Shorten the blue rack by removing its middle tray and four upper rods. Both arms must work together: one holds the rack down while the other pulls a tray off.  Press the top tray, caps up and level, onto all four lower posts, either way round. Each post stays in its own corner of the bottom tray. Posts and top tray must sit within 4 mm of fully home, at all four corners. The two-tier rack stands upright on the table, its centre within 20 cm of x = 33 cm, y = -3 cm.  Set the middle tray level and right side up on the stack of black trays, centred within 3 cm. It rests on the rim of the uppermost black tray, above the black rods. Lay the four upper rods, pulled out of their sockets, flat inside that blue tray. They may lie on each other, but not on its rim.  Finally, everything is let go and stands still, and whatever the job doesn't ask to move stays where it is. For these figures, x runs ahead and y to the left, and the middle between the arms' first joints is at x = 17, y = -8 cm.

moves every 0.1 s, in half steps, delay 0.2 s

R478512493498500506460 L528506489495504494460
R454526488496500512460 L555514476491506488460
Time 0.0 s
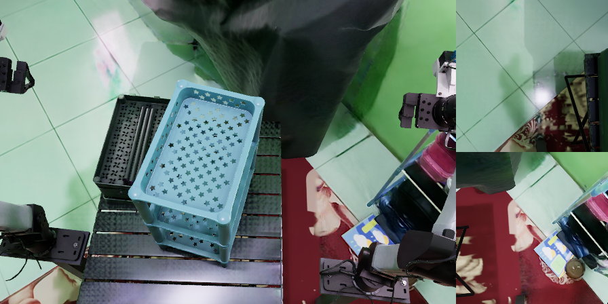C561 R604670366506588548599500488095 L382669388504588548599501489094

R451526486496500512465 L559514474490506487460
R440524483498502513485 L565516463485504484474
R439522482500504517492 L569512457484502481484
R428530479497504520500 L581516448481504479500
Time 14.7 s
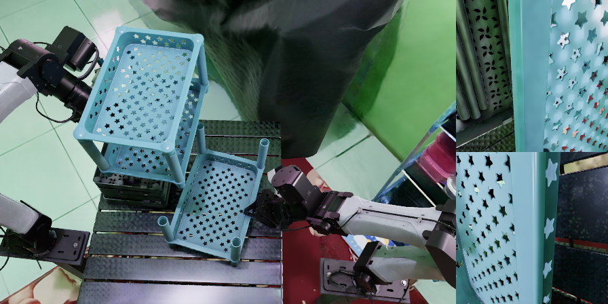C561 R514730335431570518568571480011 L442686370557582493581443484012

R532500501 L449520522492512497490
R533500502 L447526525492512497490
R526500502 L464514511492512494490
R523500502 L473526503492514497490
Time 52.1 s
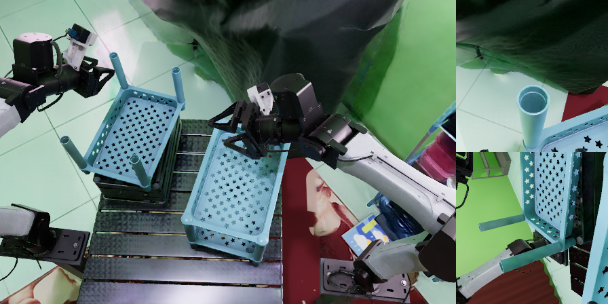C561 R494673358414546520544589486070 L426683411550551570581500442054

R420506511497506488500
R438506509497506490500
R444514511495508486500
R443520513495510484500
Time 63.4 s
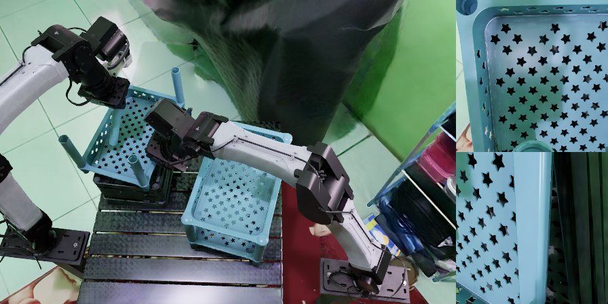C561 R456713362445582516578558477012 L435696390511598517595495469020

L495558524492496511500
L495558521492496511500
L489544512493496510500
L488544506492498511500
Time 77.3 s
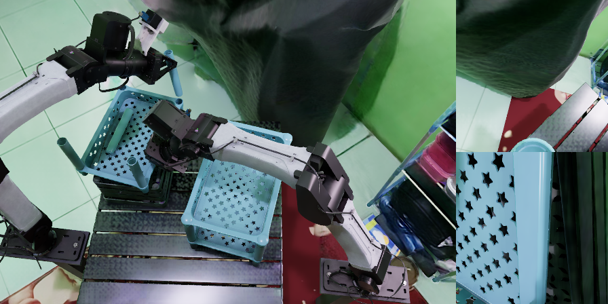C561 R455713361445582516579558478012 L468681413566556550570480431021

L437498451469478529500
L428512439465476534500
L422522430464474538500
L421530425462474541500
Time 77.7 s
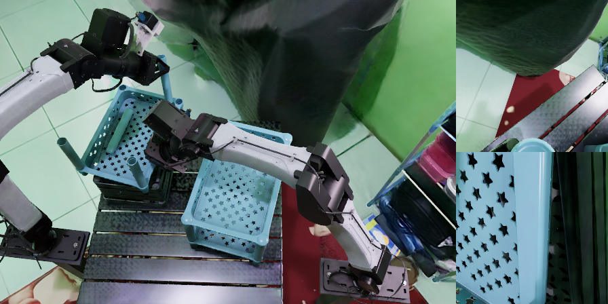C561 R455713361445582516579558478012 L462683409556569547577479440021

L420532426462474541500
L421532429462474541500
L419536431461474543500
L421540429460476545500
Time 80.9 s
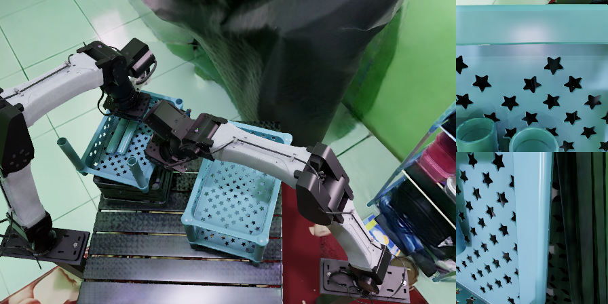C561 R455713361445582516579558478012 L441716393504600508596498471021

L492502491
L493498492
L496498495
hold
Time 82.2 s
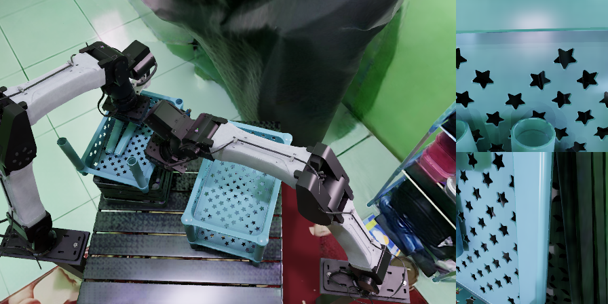C561 R455713361445582516579558478012 L440718392502600505595500470042

hold
L500472503
L500446503
L496426499502500497500
L490416493505502494500
L471408469508508489500
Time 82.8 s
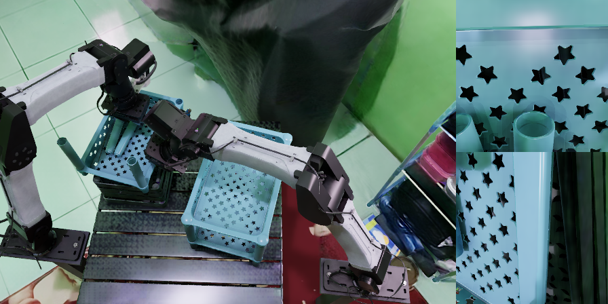C561 R455713361445582516579558477012 L440715393502600505595500470042

L452388450513512482500
L442372434519516474500
L436374425523520472500
L436392415522522474500
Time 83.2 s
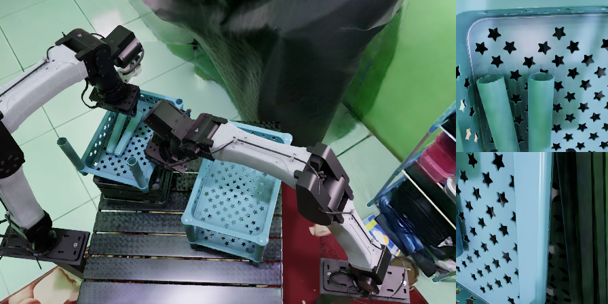C561 R455713361445582516579558477012 L436701390507599512595497468042

L438406412522524477500
L439418408523524479500
L437424404527526480500
L445442407526524482500
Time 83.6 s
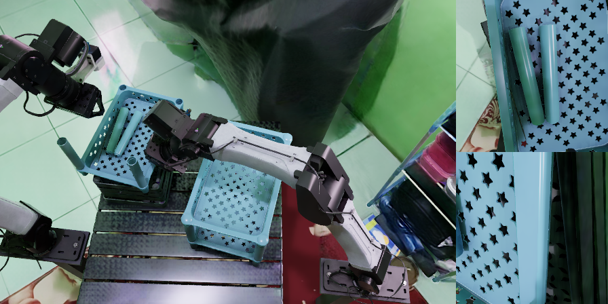C561 R455713361445582516579558477012 L424682378521594526591490461042

L454458414523524485500
L466472425521524488500
L473490428524524488500
L477502426530526487500
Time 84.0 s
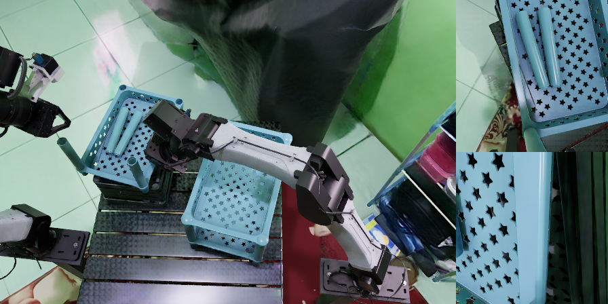C561 R455713361445582516579558477012 L412672364531586539588490453042

L492502444526524489500
L506510462530526490500
L517526477533528489500
L519542494532526491500
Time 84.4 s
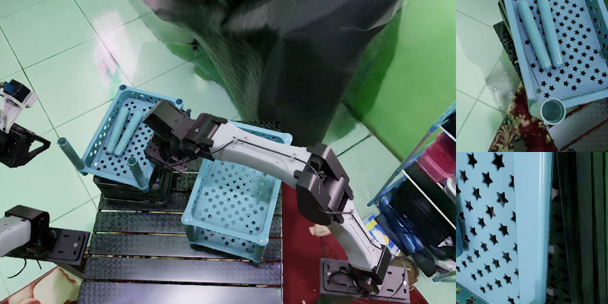C561 R455713361445582516579558477012 L405673352537579549585493448042

L525532506536526492500
L533508519533524492500
L530496527528518493500
L526482529522512494500
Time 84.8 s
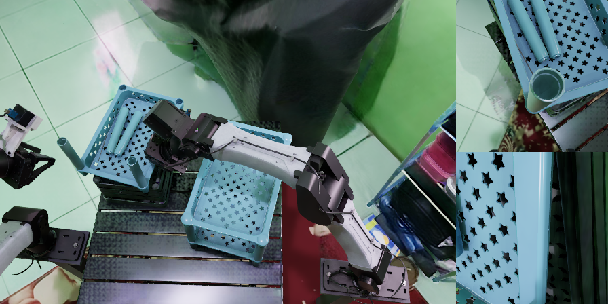C561 R455713361445582516579558477012 L405684349541574553581496442042

L517482530516504495500
L517486527514500495500
L514492528512498494500
L516496529510498493500
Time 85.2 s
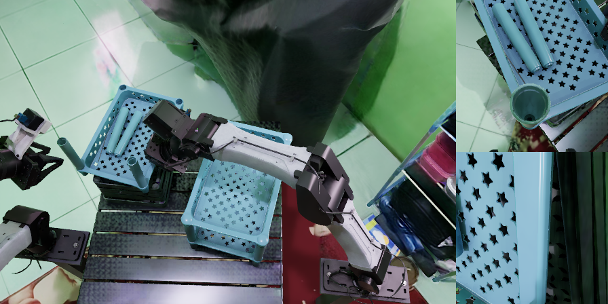C561 R455713361445582516579558477012 L409686351546571554576499436042

L513494530510496493500
L514488525510498493500
L515486523512498494500
L515488523510498493500
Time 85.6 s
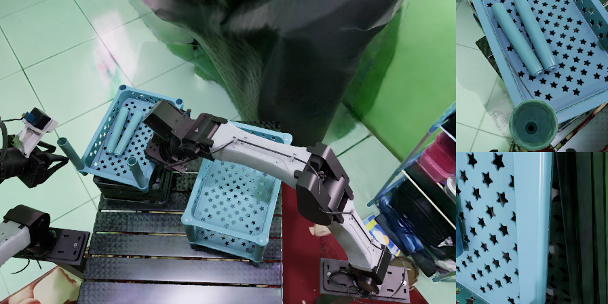C561 R455713361445582516579558477012 L410689353545571553577499436042

L517492525510498493500
L515492526510498493500
L515490523510498493500
L513484520510500493500
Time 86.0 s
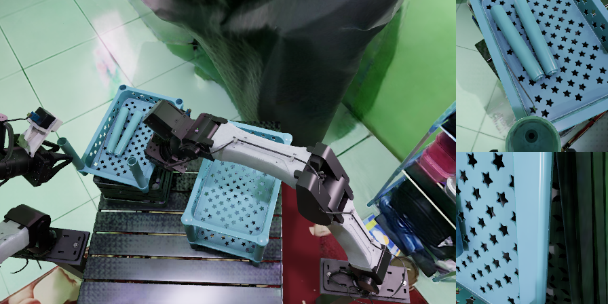C561 R455713361445582516579558477012 L411690355545571554577500436042

L511480516509500494500
L509480514508500493500
L510480513508500493500
L510480513508500493500
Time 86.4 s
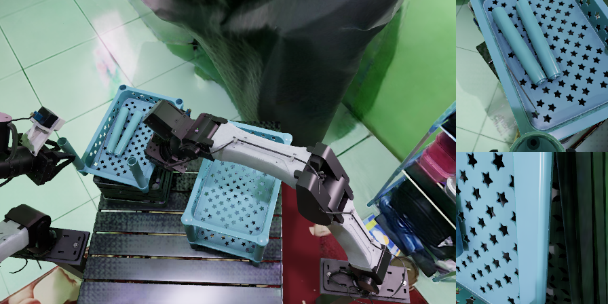C561 R455713361445582516579558477012 L412691356545570555577501436042

L510482510506502495500
L507488508504502495500
L505490504
L504492501
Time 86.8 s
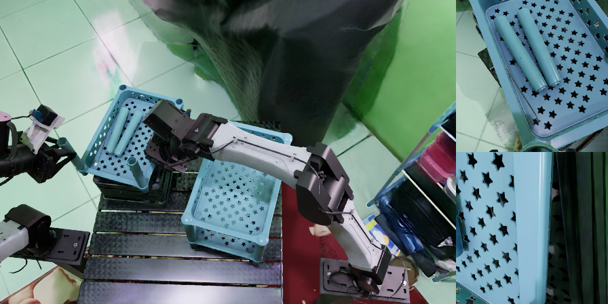C561 R455713361445582516579558477012 L413690357546568557577501437042

L504494498
L501494498
L501494498
L498496499
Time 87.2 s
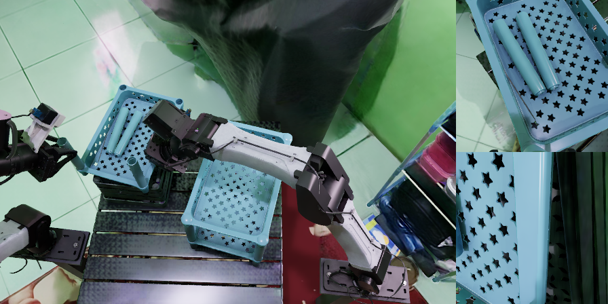C561 R455713361445582516579558477012 L413689358547568557577500436042

hold
hold
L500504497
hold
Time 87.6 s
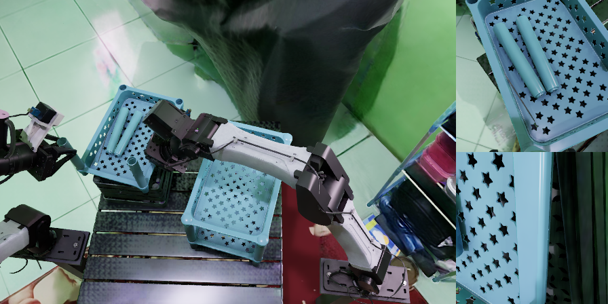C561 R455713361445582516579558477012 L413688358548567557577499436042

hold
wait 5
L501504498499496502460
L502506497499496502460
L501504498499494502479
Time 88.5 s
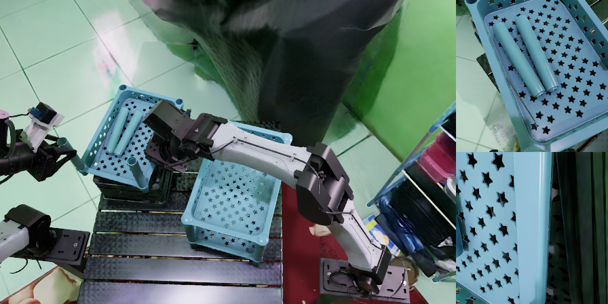C561 R455713361445582516579558477012 L413689357548567557576500436032

L497504500497492498480
L497504500497494498480
L497504500497494498480
L497504500495496496490
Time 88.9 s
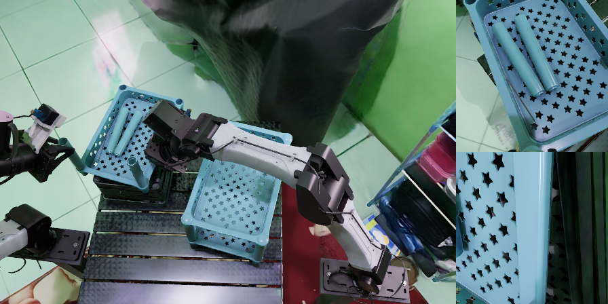C561 R455713361445582516579558477012 L414689357547567557576502435020

L496504502494496495490
L496504502492498494490
L496506502494500495490
L499506502492504497490
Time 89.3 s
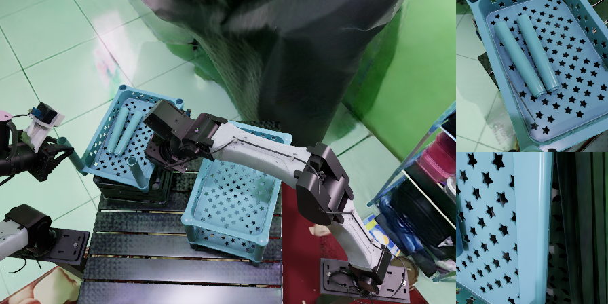C561 R455713361445582516579558477012 L413689358547567557578499438020

L499506502494506498490
L500506503492508497490
L500506503492508497490
L500506503492508497490
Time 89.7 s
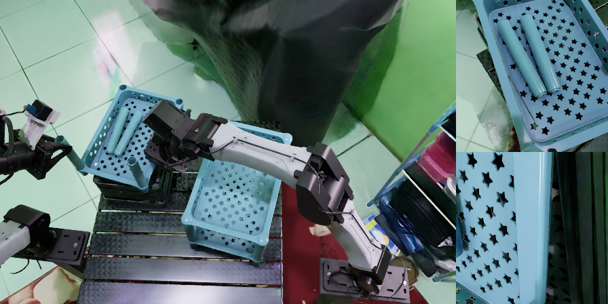C561 R455713361445582516579558477012 L412689358548567557580494440020

L500506503492508497490
L499506504491508496490
L499506504490508497490
L499506504489508494490
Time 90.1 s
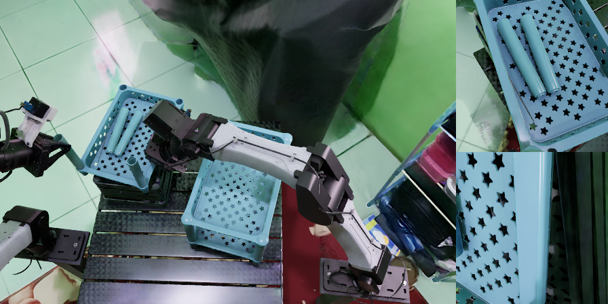C561 R455713361445582516579558477012 L411689359550567555579489440020

L496506505489508494490
L496502505489508494490
L496498505491508496490
L496480505494508498490
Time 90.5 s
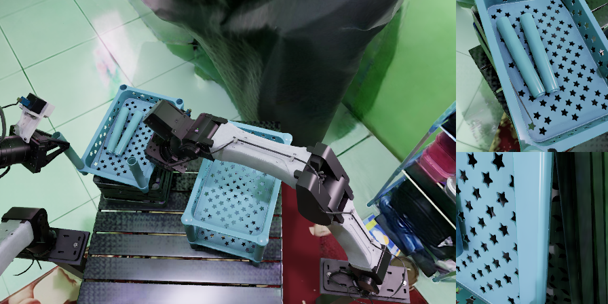C561 R455713361445582516578558477012 L410689360553567551579482441020

L495466504497508500490
L495452504502508501490
R505502504 L496442502504506501490
R505502504 L500454500507506500490
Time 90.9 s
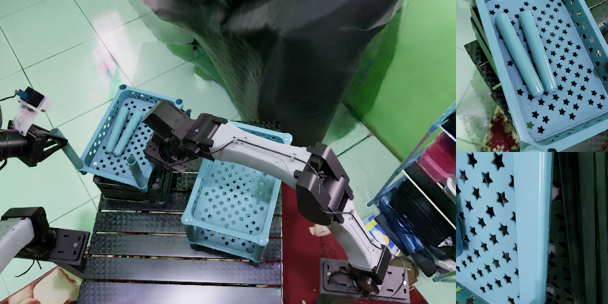C561 R455712361444581516578558477012 L409687362555569546578477442020

R503500502 L504476495503508500490
R503502502 L506494495500508500490
R503500502 L505496496501508498490
R503500502 L506492499501506498490
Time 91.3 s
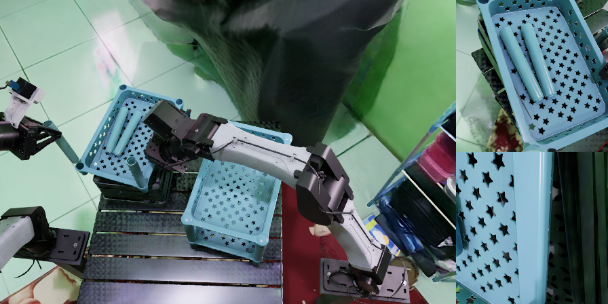C561 R455713361444581516578558477012 L408682362554569548578479441020

R503500502 L506492499502506497490
R503500502 L506492499504506498490
R503500502 L506494499
R503500502 L503496500
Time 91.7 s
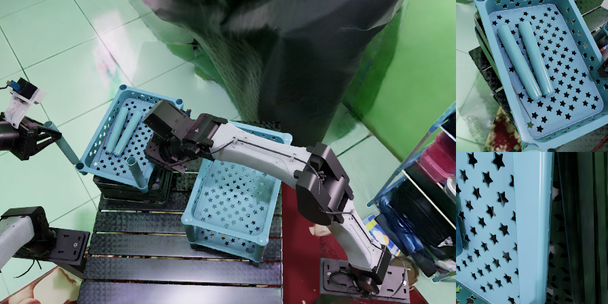C561 R455713361444581516578558477012 L409681362555569547577479440020

R503500502 L500496500
R503500502
R503500502
R503500502
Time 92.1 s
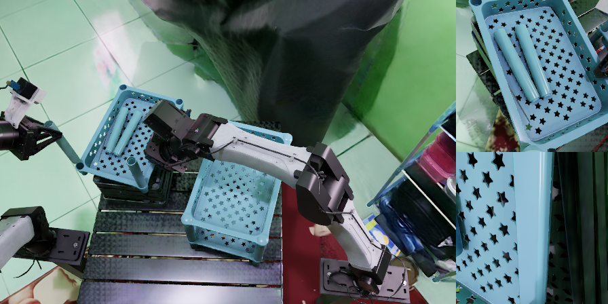C561 R455713361444581516578558477012 L409681362556568547576479438020

R503500502
R503500502 L506500509489498504507
R503500502 L510498520481496509500
R503500502 L519498534472492514500
R503500502 L520506544466484519500
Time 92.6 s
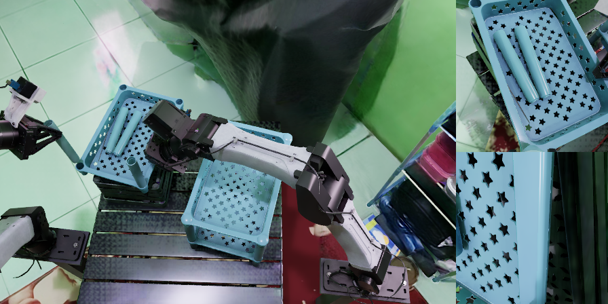C561 R455713361444581516578558477012 L410680362557568545575479437020

R503500502 L525514551464478525500
R503500502 L528516553465472531500
R503500502 L536522552465466537500
R503500502 L540526550467462541500
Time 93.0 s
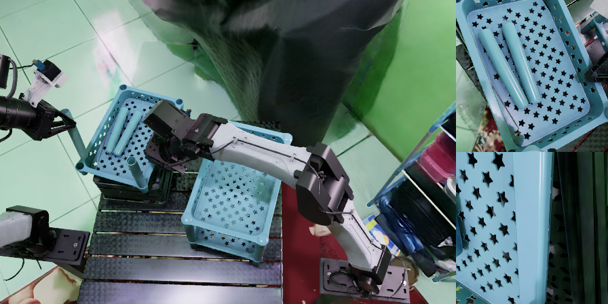C561 R455713361444581516578558477012 L417679368552579531575475439021

R503500502 L519520534479464532500
R503500502 L519524531483462533500
R503500502 L526528529485462537500
R503500502 L535526526487468535500
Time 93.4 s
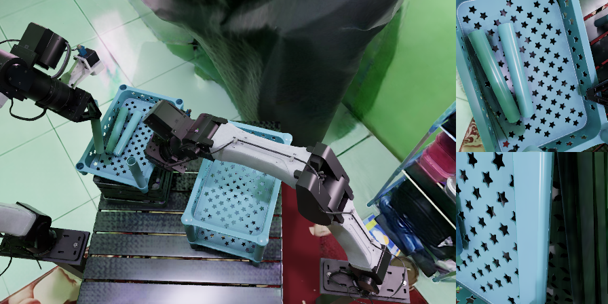C561 R455713361444581516578558477012 L427682375537590521583478449021

R503500502 L541536528488468536500
R503500502 L537542525491464538500
R503500502 L533538522495466536500
R503500502 L519544514499472529500
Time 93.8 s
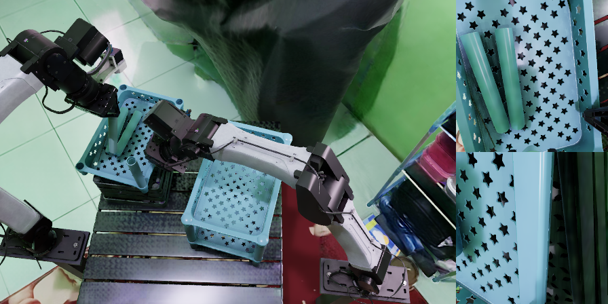C561 R455713361444581516578558477012 L437686379523596516590486458021

R503500502 L500546513502476524500
R503500502 L489552514503482520500
R503500502 L487568518503486517500
R503500502 L493572530499490514500
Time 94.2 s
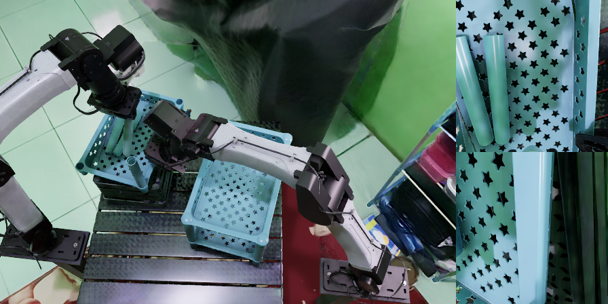C561 R455713361444581516578558477012 L444691380512598515594494466021

R503500502 L497564540498492513500
R503500502 L503556550499494512500
R503500502 L502552548497494510500
R503500502 L501554543496496512500
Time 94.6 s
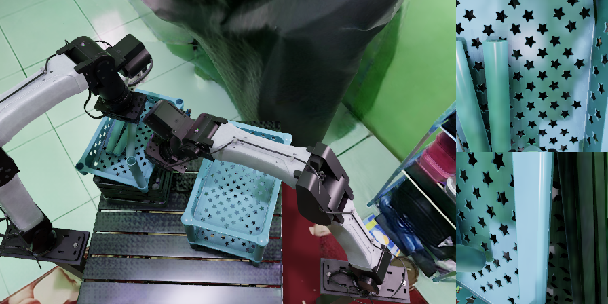C561 R455713361444581516578558477012 L444700383508599512595496469021

R503500502 L499558539496498512500
R503500502 L496558532496500512500
L494554525496500512500
L493550520497500510500
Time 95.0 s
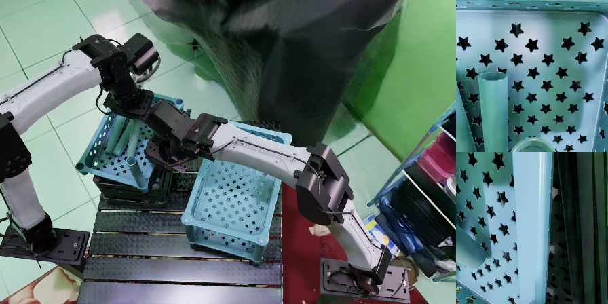C561 R455713361444581516578558477012 L446706388507599509596496472021

L492540514497500510500
L489538512497500510500
L488538509497500510500
L488540509497500510500
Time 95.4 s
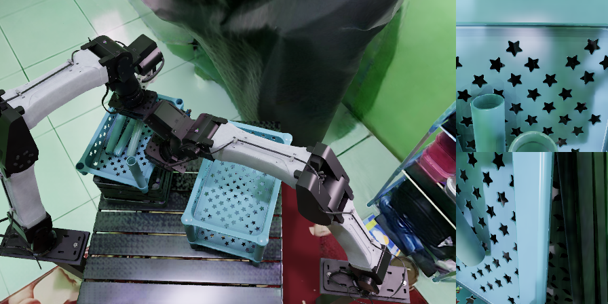C561 R455713361444582516578558477012 L447710391506600507596496471021

L488542509497500510500
L488544509497498510500
L487544508496498512500
L487540508499498512500
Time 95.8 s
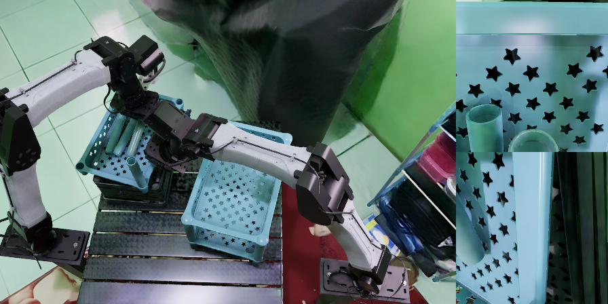C561 R455713361444582516578558477012 L447713391506600506596496471021

L486534505499500512500
L486528502499500512500
L486526502499498512500
L486526502499498512500
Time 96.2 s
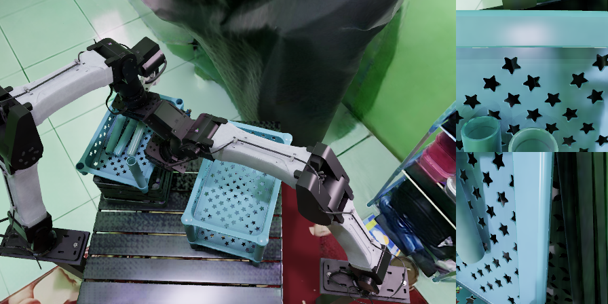C561 R455713361444582516578558477012 L447715392506600505596496471021

L486526502499498512500
L486524502499498512500
L486516502500498510500
L487508500502498507500
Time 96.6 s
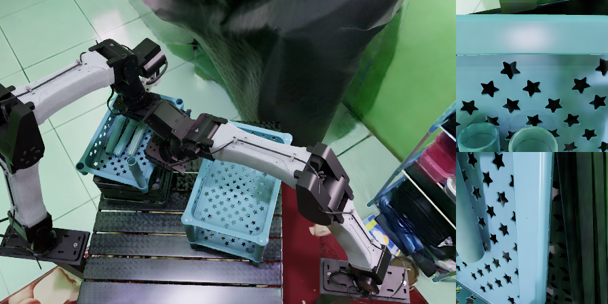C561 R455713361444582516578558477012 L447716392505600505596496471021

L493500500
L493500500
L493500500
L493500500500500503523
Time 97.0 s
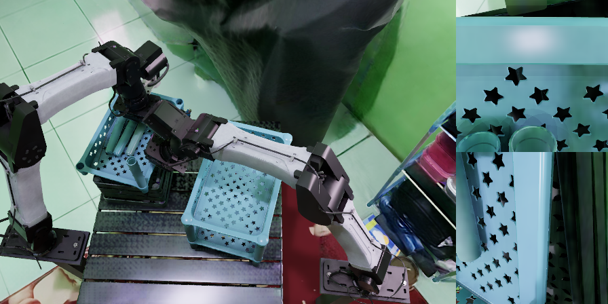C561 R455713361444582516578558477012 L447718393503600504596498471021

L493500500500500503523
L491500498500500503514
L492500497
L494500495
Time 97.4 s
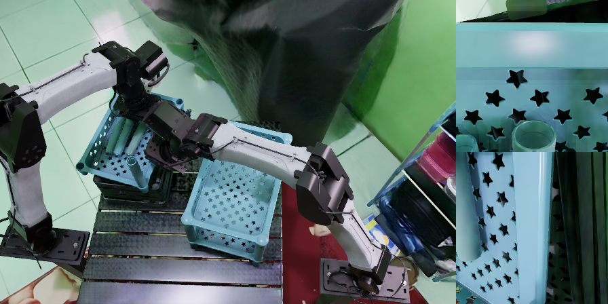C561 R455713361444582516578558477012 L447718393503600506596499471042

L494500495
L494476495
L494450495
L490434493
L494422491502500497500
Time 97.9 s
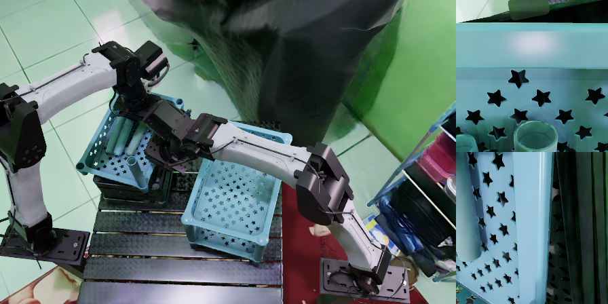C561 R455713361444582516578558477012 L446717393501600505596500471042

L479412467509502494500
L467398443516504492500
L462374420528508486500
L465364407536510482500
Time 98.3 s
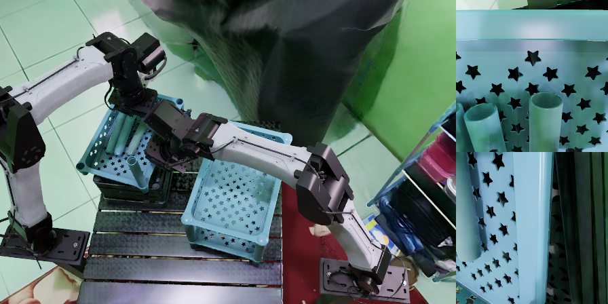C561 R455713361445582516578558477012 L444710392500600507596502471042

L476374395539514477500
L482390393539514477500
L491404394539516474500
L499410397539516471500
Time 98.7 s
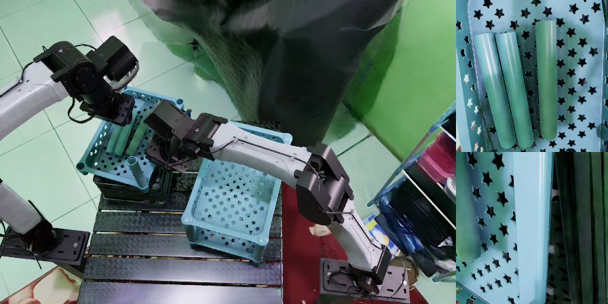C561 R455713361445582516578558477012 L438691377508596525593501464042

L502422410534516471500
L505430422533514469500
L506452455522504477500
L509460462519504477500
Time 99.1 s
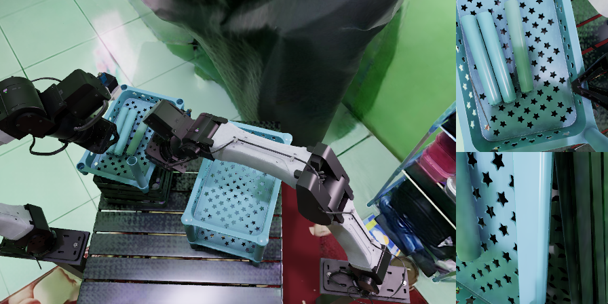C561 R455713361445582516579557477012 L437680359523589540587499451042

L511462461521506475500
L517464450523512472500
L517460450527512467500
L518468459528508466500
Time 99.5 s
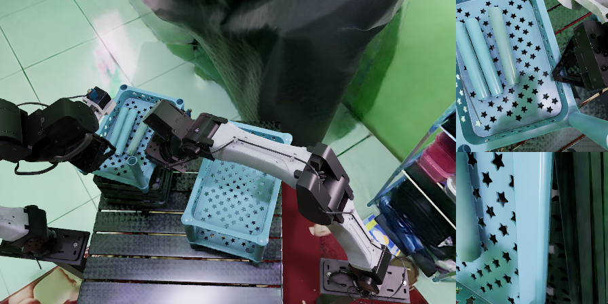C561 R455713361445582516579557477012 L438677351531583547583500444042

L522476464528506466500
L526494472529504467500
L529502474532504464500
L531516488532502464500
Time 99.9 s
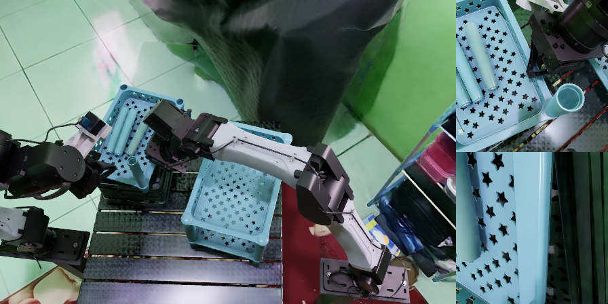C561 R455713361445582516579557477012 L440677341544572553576502435042

L533518499529500464500
L528498509518496469500
L532482514509496472500
L535474516503498475500
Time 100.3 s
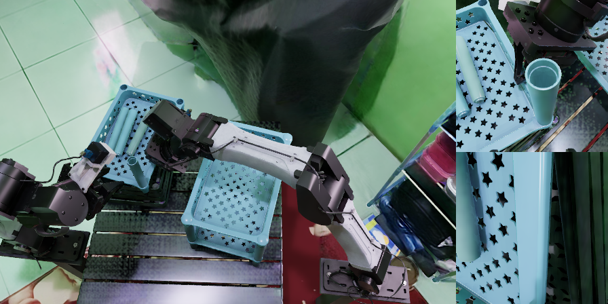C561 R455713361445582516579557477012 L443687339551560562573508432042

L534484518501500481500
L530488517501502486500
L530486513498506486500
L531488508497508488500
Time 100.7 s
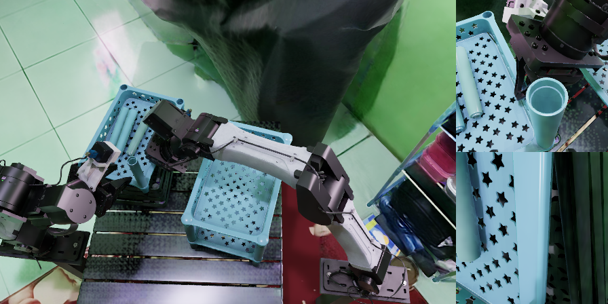C561 R455713361445582516579557477012 L446688342552554566576507435042

L530490503497510488500
L531490498496510489500
L528490499496510489500
L527488500496510489500
